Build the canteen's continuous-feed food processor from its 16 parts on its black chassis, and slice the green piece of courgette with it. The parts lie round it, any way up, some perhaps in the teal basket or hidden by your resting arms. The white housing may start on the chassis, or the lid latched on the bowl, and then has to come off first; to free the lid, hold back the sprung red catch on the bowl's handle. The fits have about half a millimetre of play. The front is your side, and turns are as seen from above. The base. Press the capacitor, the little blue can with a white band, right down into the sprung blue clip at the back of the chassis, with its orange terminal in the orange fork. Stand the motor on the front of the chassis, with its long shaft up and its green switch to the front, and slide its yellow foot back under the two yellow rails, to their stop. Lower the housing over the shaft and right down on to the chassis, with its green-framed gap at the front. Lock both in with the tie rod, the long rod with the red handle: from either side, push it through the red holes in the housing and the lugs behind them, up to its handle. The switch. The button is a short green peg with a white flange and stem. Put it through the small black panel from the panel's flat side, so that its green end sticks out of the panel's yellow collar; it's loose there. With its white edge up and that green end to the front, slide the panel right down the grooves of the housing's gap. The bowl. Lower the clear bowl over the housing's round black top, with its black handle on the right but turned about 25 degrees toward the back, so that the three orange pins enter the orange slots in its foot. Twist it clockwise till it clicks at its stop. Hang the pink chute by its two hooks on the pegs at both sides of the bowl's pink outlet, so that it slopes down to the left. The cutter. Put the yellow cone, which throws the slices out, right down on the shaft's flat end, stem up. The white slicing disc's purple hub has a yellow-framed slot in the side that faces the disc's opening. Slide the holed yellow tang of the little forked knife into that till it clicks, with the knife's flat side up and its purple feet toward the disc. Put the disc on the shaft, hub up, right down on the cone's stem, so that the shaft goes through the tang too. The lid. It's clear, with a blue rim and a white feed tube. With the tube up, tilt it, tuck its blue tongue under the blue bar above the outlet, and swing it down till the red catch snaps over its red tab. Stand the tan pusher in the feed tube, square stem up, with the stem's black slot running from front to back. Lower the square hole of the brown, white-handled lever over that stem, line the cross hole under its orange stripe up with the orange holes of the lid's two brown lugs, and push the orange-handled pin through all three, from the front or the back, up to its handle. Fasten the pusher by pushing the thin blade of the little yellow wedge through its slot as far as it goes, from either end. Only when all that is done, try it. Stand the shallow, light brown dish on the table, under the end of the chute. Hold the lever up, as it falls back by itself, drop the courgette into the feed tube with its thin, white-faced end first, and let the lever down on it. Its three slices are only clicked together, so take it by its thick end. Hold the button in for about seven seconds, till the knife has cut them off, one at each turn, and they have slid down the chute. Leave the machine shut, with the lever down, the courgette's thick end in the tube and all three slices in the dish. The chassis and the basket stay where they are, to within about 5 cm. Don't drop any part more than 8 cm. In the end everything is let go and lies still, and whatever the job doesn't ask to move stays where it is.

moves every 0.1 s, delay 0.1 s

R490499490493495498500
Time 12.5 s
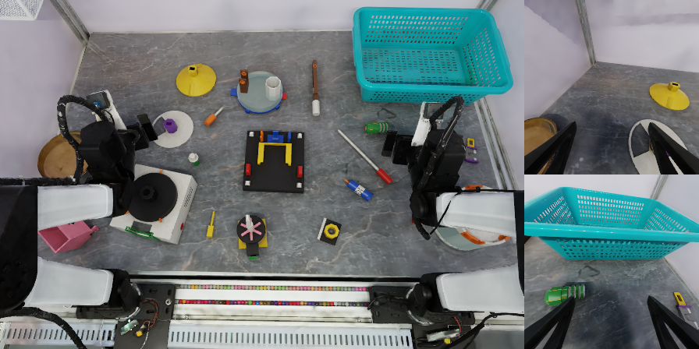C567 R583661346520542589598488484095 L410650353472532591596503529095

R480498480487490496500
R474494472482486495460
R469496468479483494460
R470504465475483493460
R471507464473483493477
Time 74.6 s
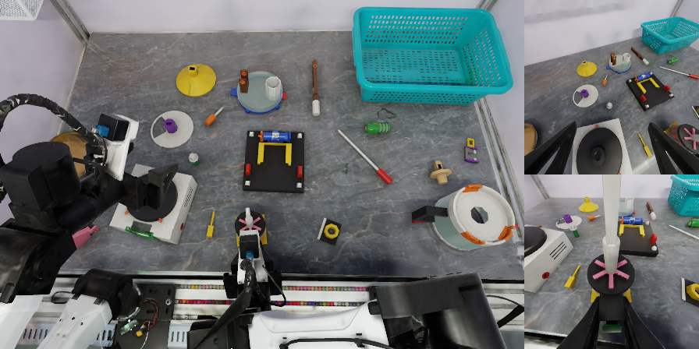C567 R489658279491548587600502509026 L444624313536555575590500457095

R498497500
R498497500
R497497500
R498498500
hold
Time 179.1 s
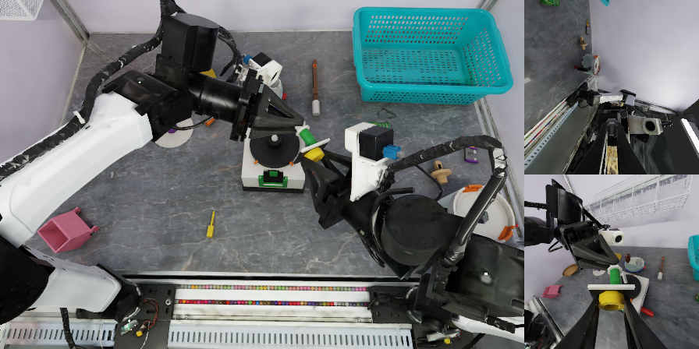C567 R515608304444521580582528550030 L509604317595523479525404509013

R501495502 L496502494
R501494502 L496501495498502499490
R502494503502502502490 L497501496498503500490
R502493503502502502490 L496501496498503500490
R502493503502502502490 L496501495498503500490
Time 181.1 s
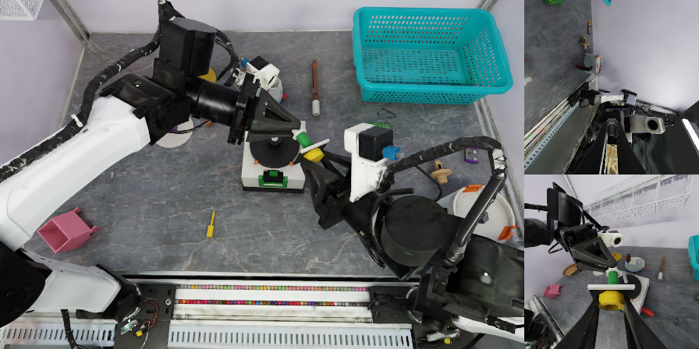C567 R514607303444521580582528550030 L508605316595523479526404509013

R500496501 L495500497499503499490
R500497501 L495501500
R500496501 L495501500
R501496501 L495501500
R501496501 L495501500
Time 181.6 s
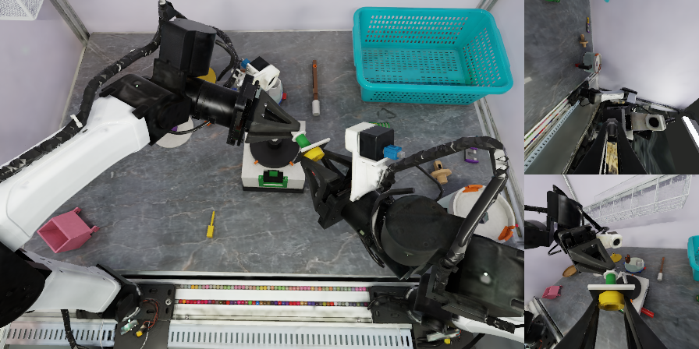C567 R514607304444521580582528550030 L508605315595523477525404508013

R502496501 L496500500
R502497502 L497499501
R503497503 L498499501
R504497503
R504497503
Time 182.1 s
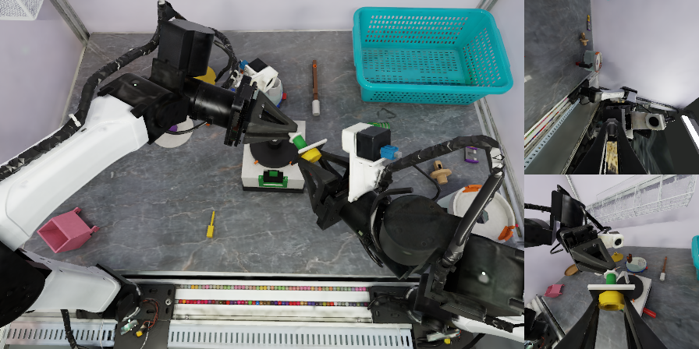C567 R513607303443521579581528551030 L507605315594523476525404509013

R504497503
R504497503 L502499500
R504497503 L504498499
R504497503 L505497499
R504497502 L506497499
R504497502 L507497497
R504497502 L508497496
R503498502 L509498494
R503499501 L509499492
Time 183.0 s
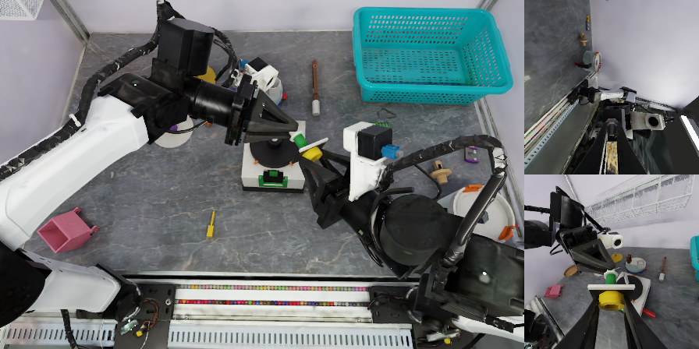C567 R514607304444521580582528550030 L507605315595522476525403509013

R502500501 L509500490
L506501493
R501502500 L503502497
R501502500 L502502498
R501502500 L502502499
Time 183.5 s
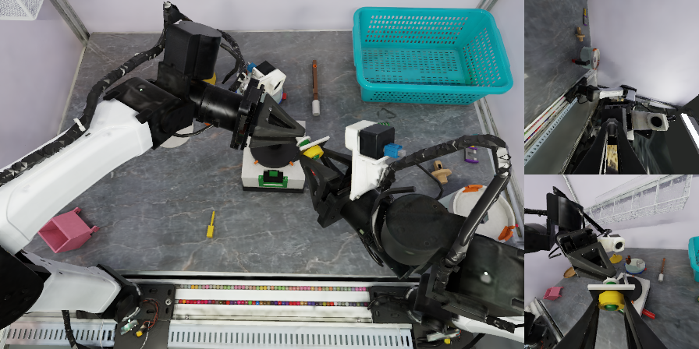C567 R514606304444520580582529550030 L510604312594521474524403509013

R501502500 L501502499
R501502500 L501502500
R501502500 L501502500
R501502500 L501502500
R501502500 L501502500
R501502500 L501502500
R501502500 L501502500
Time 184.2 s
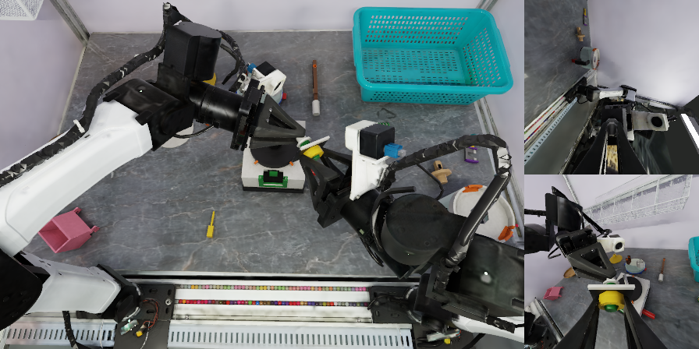C567 R514606304444520580582529550030 L510604312594521474524403509013

R501502500 L501502500
R501502500 L502502499
R501502500 L503502498
R501502500 L504502497
R501502500 L505502497
R501502500 L505502497
R501502500 L505502498
R501502500 L505502498
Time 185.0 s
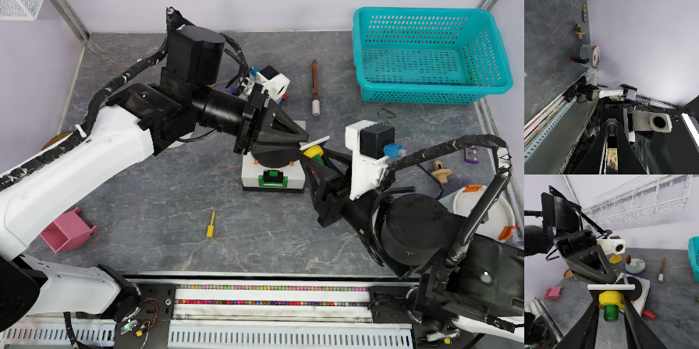C567 R514606304444520580582529550030 L511604310594521473524403509013

R501502500 L505501499500497501490
R501502500 L504501500
R501503500 L503502500
R500503500 L503502500
R500503500 L503502500
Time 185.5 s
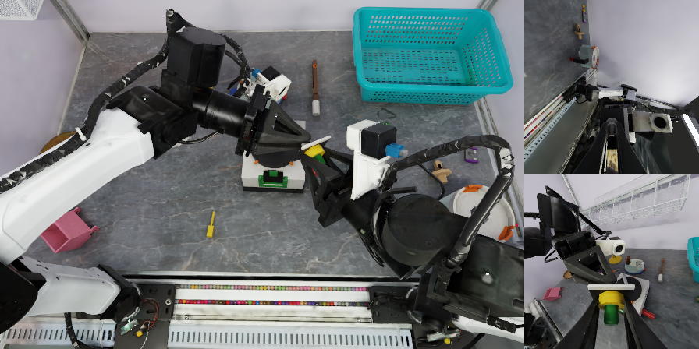C567 R514606304445520581582529549030 L512604309594521474524403509013

R500503500 L503502500
R499503500 L502502499
R498502499 L501501499
R498502499
R498502499
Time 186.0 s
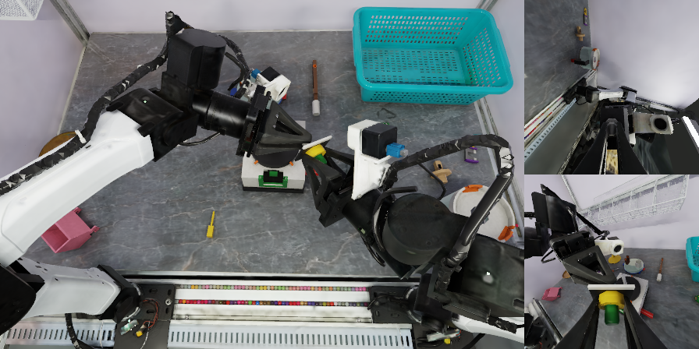C567 R515606304445520581583528549030 L512604310595522476525404510013

R498502499
R498502499 L501501499500500500514
R498502499 L501501499500500500514
R498502499 L501501499500500500512
R495503497500497500490 L500498503
R496502497500497500490 L500498502
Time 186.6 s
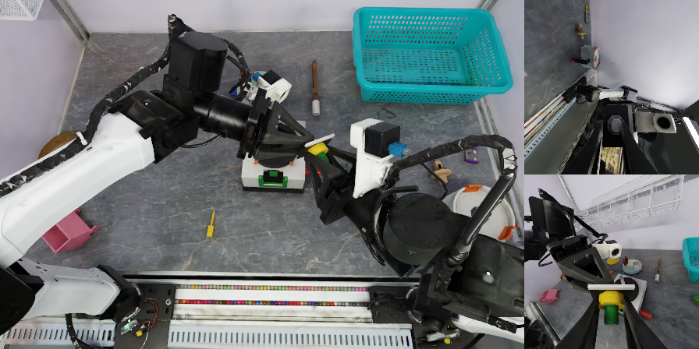C567 R516606305447520582583528547030 L512605309594522475526404511026

R496502497 L500498502
R496502497 L493497505
R496503497 L488496506
R496503497 L484495507
R497502497 L485495507
R497502497 L485494508
R498502498 L486493510503498499500
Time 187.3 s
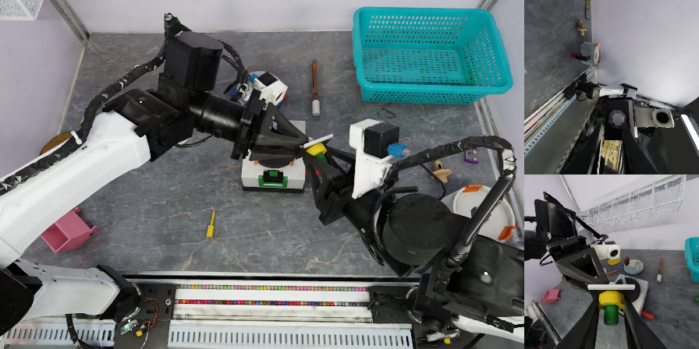C567 R515606305446519582583529548030 L510605308594522473526404512026

R499503498 L486492512504497499500
R499504499 L487490512505497498500
R499504498 L487489513505497498500
R499504498 L488488513505497498500
R500503499 L491489512505497498500
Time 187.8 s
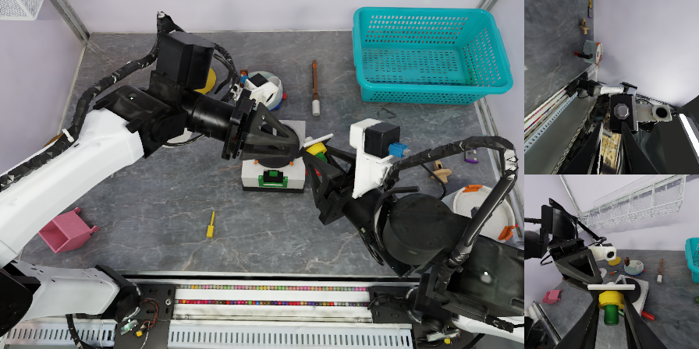C567 R515605305446518582582529548030 L506606308594522472527405514026

R500504499 L494488511506498498500
R500504499 L495488511506498498500
R500503499 L495488511506497498500
R500502500 L496489512506497498500
L496489512506497498500
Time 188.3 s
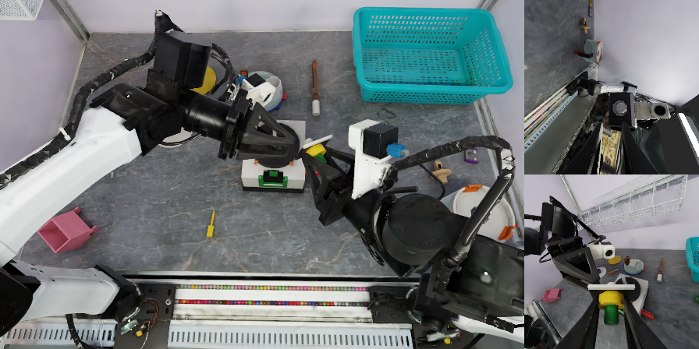C567 R515606304445519581583529549030 L505605308593522472526405514026

L497490511505497499500
L498494507504498499500
L499499504
L500502502
L500502502
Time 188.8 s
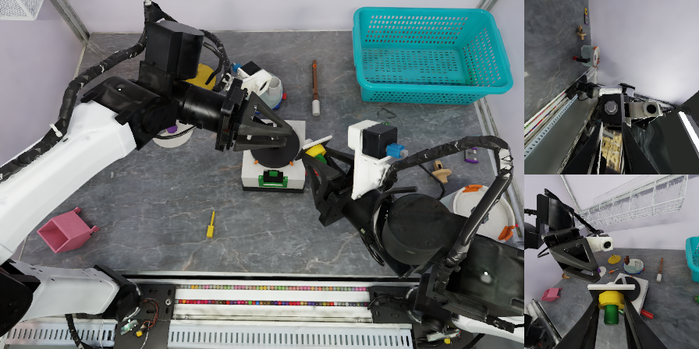C567 R515606304445520581583528549030 L504602311594521475524403510026

L500502501
L500502501
L500502501
L500502501
L500502501
L500502501
hold
L496508501508498499500
L492515501516496498500
L486524501522494498500
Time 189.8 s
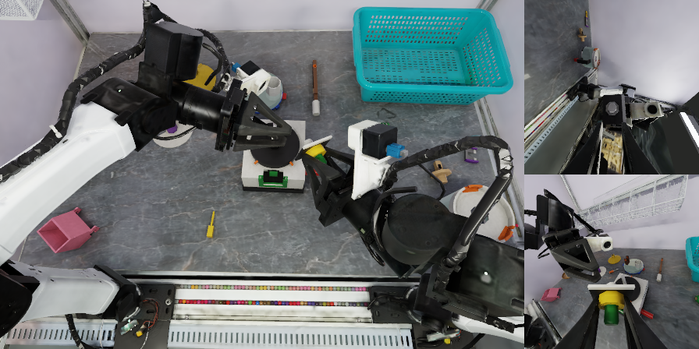C567 R515606304445520581583528549030 L503604311595522477524403507026

L485527503526494497500
L483530506529494497500
L482533508530494497500
R494512504500506497490 L481533508530494498500
R488525509499511494490 L482531508530495499500
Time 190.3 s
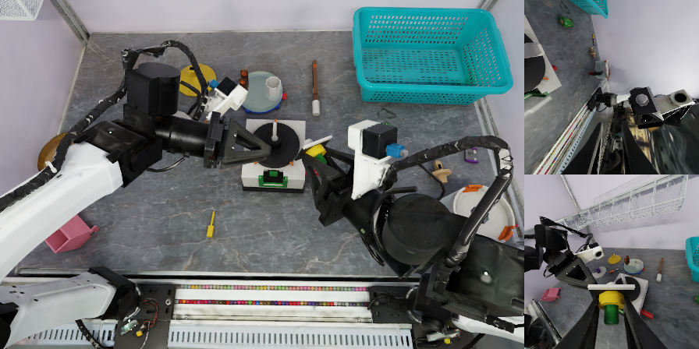C567 R515606304446520582583528548030 L495617310596525491523404483026

R486529510499513494490 L487522507526497499500
R485534513499516493490 L487522507525497499500
R487531513501519496490 L486524506525497499500
R489525512502519498490 L485525504523497500500
R489526512502519498490 L485525505523497500500
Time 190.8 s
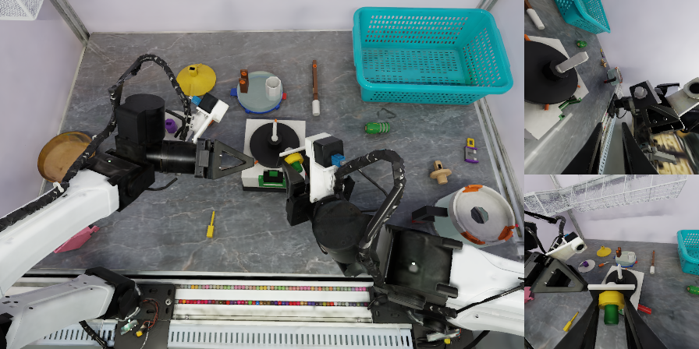C567 R507621308461529587592515537030 L488629312597525503524412460026

R489524512503520499490 L485524505524497501500
R488519511503520500490 L486524505523497501500
R488520509503520500490 L486525505523497501500
R491523507503520500490 L486525506524497502500
R495527505503519498490 L486527506522497502500
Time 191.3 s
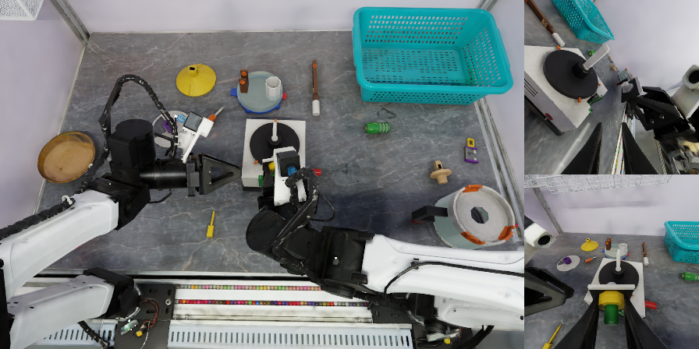C567 R501636311481532593598506518030 L481639312596524514528424441026

R500530502503518496490 L486528506522497503500
R505527500503516495490 L487525505522497503500
R507522499504514495490 L488522505521497503500
R509515499504512496490 L492515504517498502500
R509506499504509497490 L493512504516499502500
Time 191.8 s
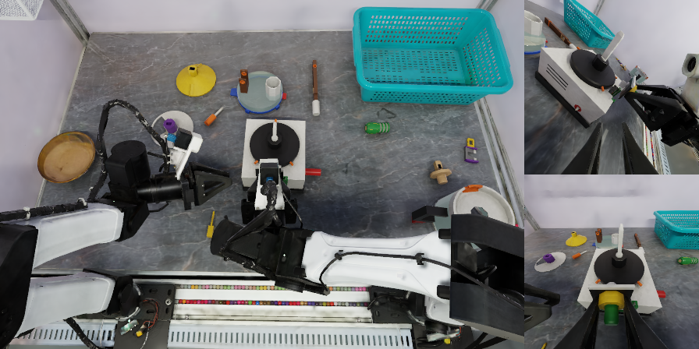C567 R497648312497533594600502502030 L475650313594524524533439428026

R509500499504506497490 L494510503514499502500
R509497499504504497490 L494511502512499502500
R507497499504503496490 L495511501510499502500
R507497499504503496490 L496511501509499502500
R507497499504503496490 L496511501508498502500
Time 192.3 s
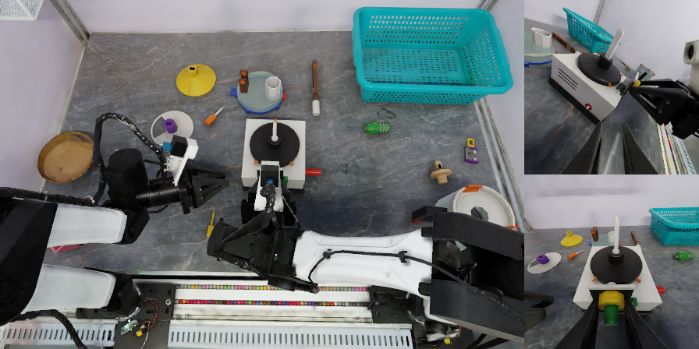C567 R498649312501533594600503498030 L473653314593522529536451421026

R506498499503502496490 L496511501507498502500
R503499500502502497490 L496509500506498502500
R502500500 L497506501504499501500
L499505500
L499506499
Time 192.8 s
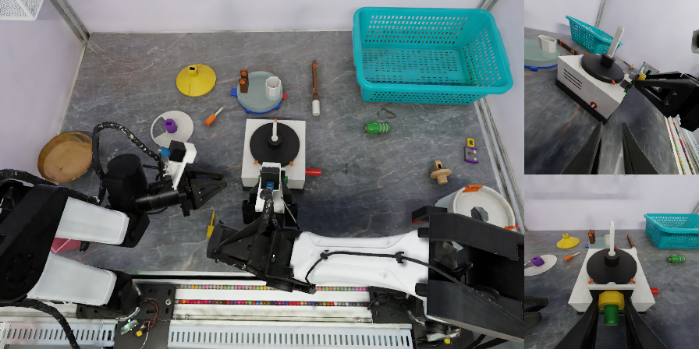C567 R499649312505530595600500495030 L472655314593521532538458418026

L500506499
L500506498
L500506498
L500503498
L500502499
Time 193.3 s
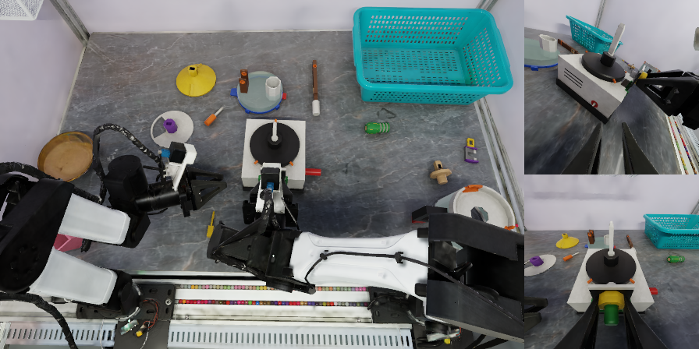C567 R500649312505530595600499495030 L472656314592521532538458418026

hold
hold
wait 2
R499501500501499500490
R500502500502499501490
R500503501504499501490
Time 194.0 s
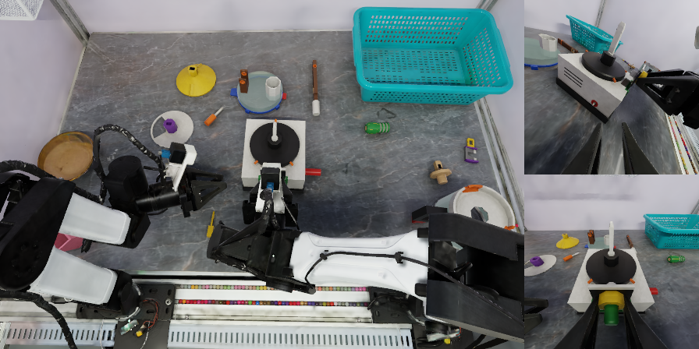C567 R499649312505530595600500495030 L472656314592521532538458418026

R502505501504499500490
R503505501504499499490
R502504500503500499490
R502504500
R502504500
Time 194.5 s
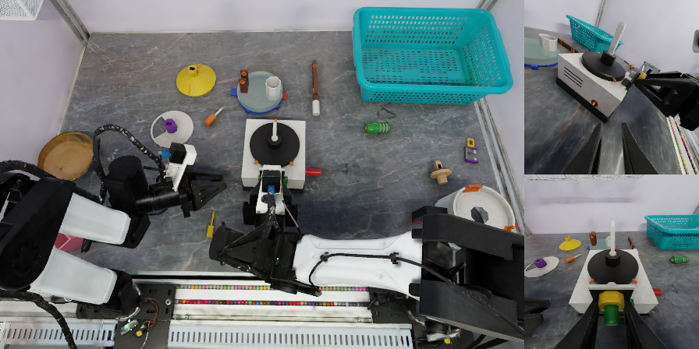C567 R499650312503527596600502496030 L472656314592521532538458418026

R502504500
R503503500
R503503500
R503502500
R504502500
